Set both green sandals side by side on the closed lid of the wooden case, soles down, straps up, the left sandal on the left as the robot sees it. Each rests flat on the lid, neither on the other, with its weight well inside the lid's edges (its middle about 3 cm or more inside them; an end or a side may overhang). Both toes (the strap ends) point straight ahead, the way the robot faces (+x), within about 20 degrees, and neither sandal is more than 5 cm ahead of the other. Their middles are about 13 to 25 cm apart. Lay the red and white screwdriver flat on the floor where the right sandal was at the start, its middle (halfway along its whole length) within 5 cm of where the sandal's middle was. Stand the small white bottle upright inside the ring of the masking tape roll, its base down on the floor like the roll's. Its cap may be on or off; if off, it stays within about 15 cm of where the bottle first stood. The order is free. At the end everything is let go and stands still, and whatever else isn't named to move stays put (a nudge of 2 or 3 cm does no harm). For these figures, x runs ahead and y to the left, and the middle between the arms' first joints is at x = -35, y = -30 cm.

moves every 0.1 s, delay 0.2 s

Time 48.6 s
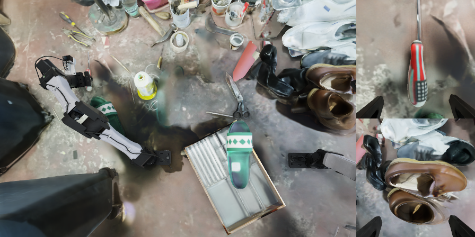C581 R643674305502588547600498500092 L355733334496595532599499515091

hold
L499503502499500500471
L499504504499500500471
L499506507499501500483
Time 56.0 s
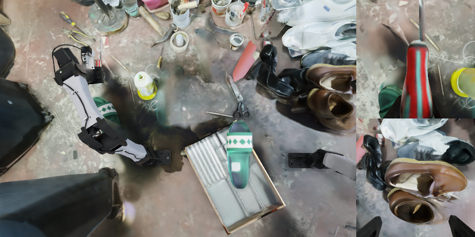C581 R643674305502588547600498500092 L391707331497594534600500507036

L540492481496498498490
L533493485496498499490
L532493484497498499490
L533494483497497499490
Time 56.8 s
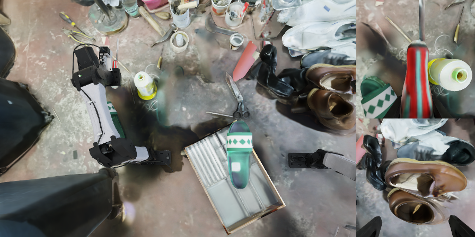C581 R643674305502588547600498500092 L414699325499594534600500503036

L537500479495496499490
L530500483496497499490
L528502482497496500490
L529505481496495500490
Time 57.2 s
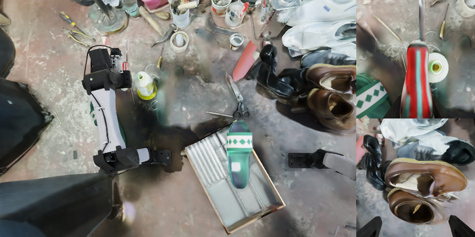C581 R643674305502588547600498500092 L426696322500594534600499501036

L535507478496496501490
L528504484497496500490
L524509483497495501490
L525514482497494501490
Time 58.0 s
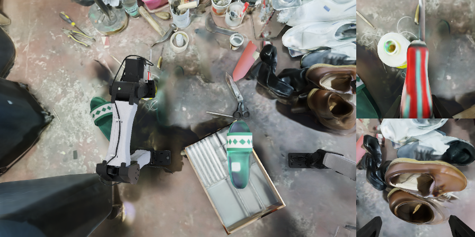C581 R643674305502588547600498500092 L449699311501596529600499498036

L519531488500494502490
L517522495501495501490
L512524497503494501490
L509528496504494501490
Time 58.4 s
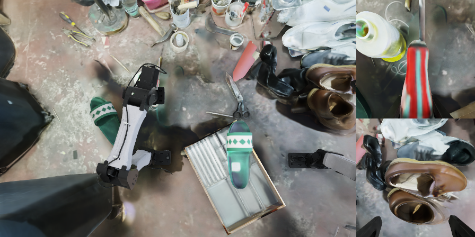C581 R643674305502588547600498500092 L456707305500597525600500499036

L512536490503495502490
L509526494503495501490
L506525495505495501490
L504527493507495500490
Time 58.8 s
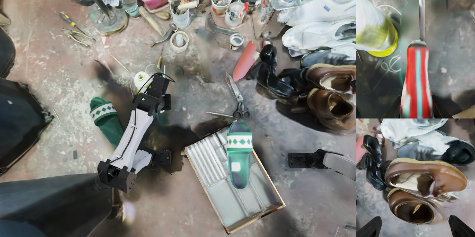C581 R643674305502588547600498500092 L461717300499597523600501500036

L504535486506496501490
L503526491505496501490
L502526495507495500490
L501528496508495500490
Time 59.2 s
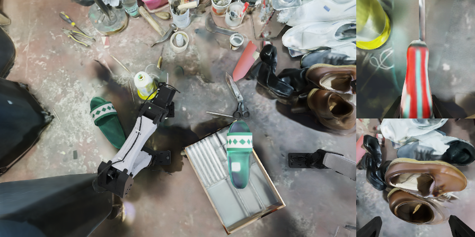C581 R643674305502588547600498500092 L463726294499597524600501500036

L500532491507496500490
L500528493506496501490
L500522500506496500490
L500518504507496500490
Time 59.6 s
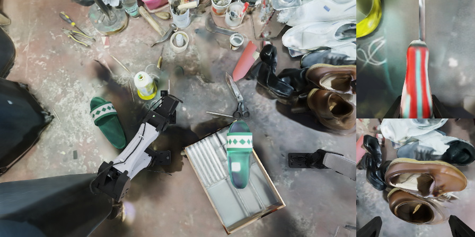C581 R643674305502588547600498500092 L463736289499597526600501501036

L499516505506496500490
L499514504505497501490
L498512504504497501490
L498511503504497501490
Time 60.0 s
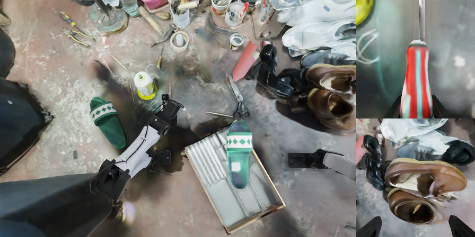C581 R643674305502588547600498500092 L464742287500596528600500502036

L497512503503497502490
L496513502502497502490
L496513503502497502490
L495512502502497503490
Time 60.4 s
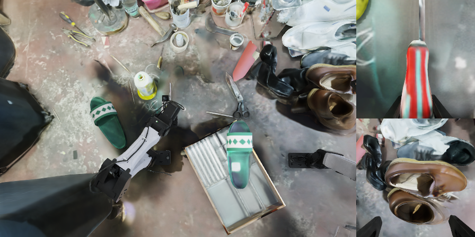C581 R643674305502588547600498500092 L465744288501595530600498502036

L495510502501498503490
L495507502501498503490
L495507501501498503490
L495506501501498503490
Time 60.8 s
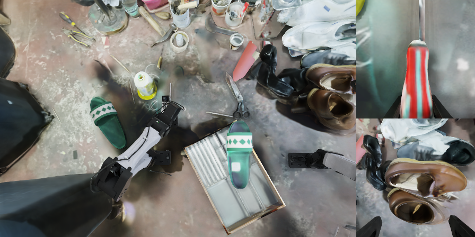C581 R643674305502588547600498500092 L465746288501595531600498503036

L495506501501498503490
L495505500500498503490
L497503500
L498502500
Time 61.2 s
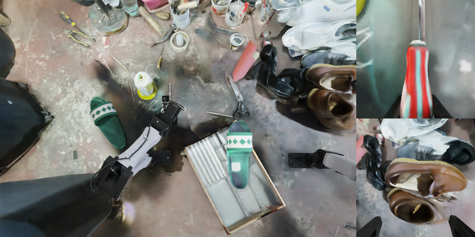C581 R643674305502588547600498500092 L464747288500595532600499504036

hold
hold
hold
hold
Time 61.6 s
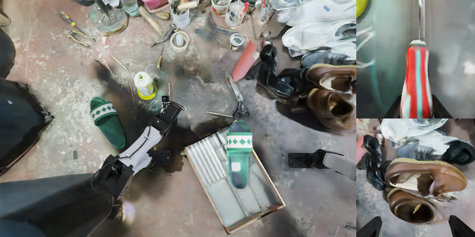C581 R643674305502588547600498500092 L463747288498595532600501505036

L500500500500500500540
L500499500500500500540
L500493499500500500540
L500487499500500500518
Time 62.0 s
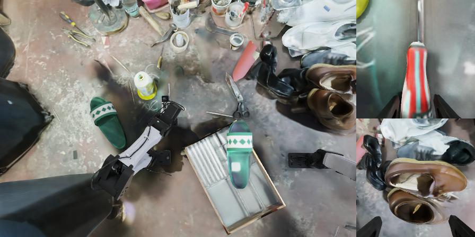C581 R643674305502588547600498500092 L463747288498595532600501505049

L499473500499501500510
L499460503
L489450513495506500500
L477449518489512501500
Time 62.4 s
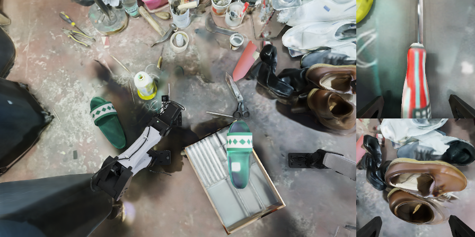C581 R643674305502588547600498500092 L463746289498595532600501505091

L465460512485517502500
L465474500483523501500
L470484488483526500500
L471487484485527499500
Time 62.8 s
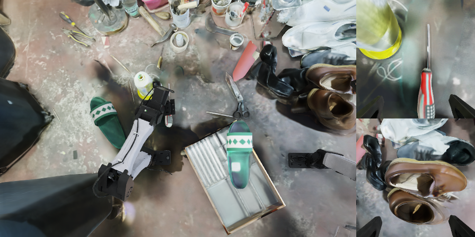C581 R643674305502588547600498500092 L457728300497594534600501506091

L472485486487528498500
L471484487489527497500
L470485488490527497500
L470486488491527496500
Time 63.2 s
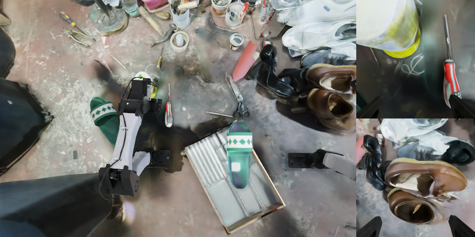C581 R643674305502588547600498500092 L443724300498597523599505490091

L471488488492527496500
L471489489492527495500
L471489489492527495500
L472489490493526495500
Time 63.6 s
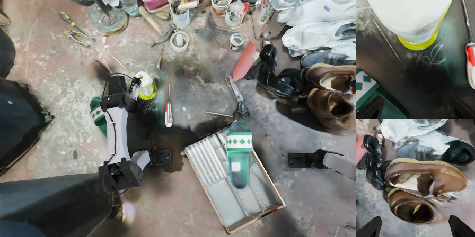C581 R643674305502588547600498500092 L428721299498599516596506473091

L472490490494526495500
L472491490494526495500
L471491490494525495500
L470493490495524495500
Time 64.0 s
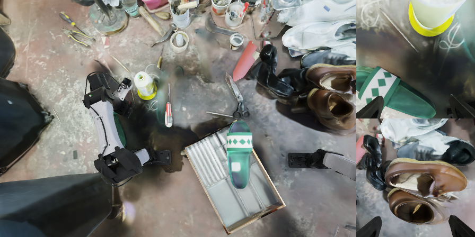C581 R643674305502588547600498500092 L412719298498600510588506453091

L469494489495524495500
L469495489495524496500
L468497489494524496500
L468498489494523497500
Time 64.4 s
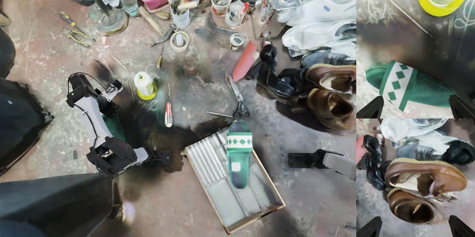C581 R643674305502588547600498500092 L400718298498600507580505440091

L471499488494521497500
L481499488495517496500
L488503489495515496500
L493506490496513495500
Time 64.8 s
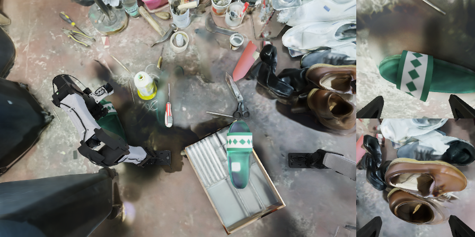C581 R643674305502588547600498500092 L385718297497600504567505426091

L494508491496511495500
L493507492497509496500
L493505495499507497500
L493503497500506497500
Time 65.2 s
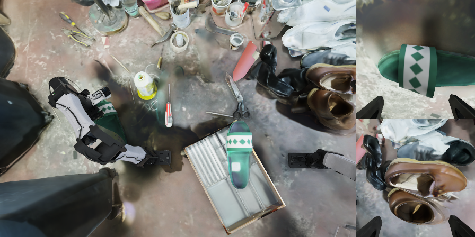C581 R643674305502588547600498500092 L381721295498600500559502419091

L493503498500506497500
L494504498500505497500
L494503498500505497500
L495502498500504497500
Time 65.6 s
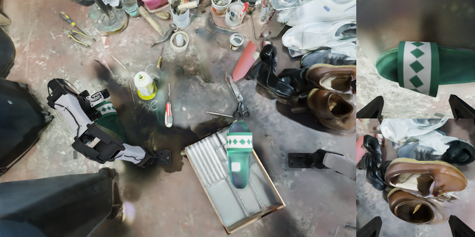C581 R643674305502588547600498500092 L379723295498600499555501417091

L497500498500504497500
L499499499500503497500
L500498499500502497500
L500498499500502497500
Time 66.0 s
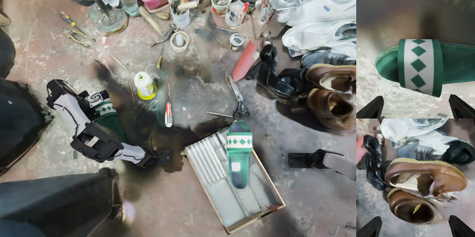C581 R643674305502588547600498500092 L377724294498600499553500415091

L501498499500502497500
L502499498500501497500
L504499496499501497500
L505500497499500497500
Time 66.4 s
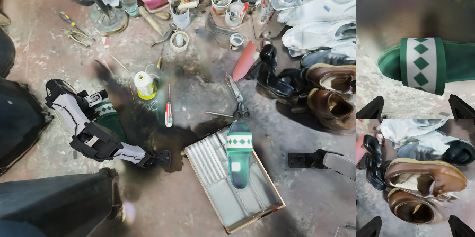C581 R643674305502588547600498500092 L376724295497600500552501415091

L506500497499500497500
L506500498
L505500499
L503500500
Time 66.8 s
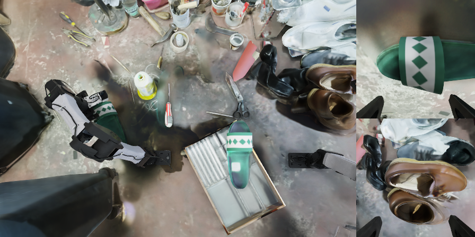C581 R643674305502588547600498500092 L376724294498600499552500414091

L502500501
L501500501
hold
hold
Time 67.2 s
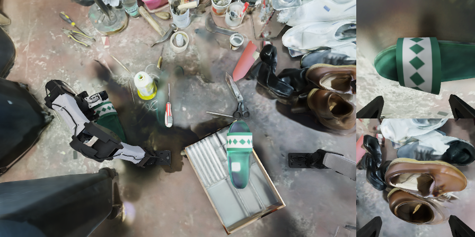C581 R643674305502588547600498500092 L377724294499600498552499414091

hold
hold
L500503499
L499506498
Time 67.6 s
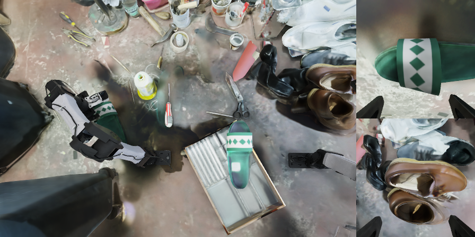C581 R643674305502588547600498500092 L377724294499600499552499414091

L499508497
L499511496
L499511497
L498512499
L497512501
L497514501
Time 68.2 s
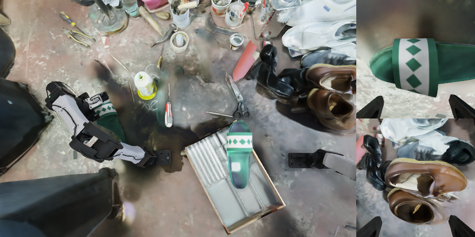C581 R643674305502588547600498500092 L377725292501600497552497415091

L497514502
L496515502
L496514502
L496515503
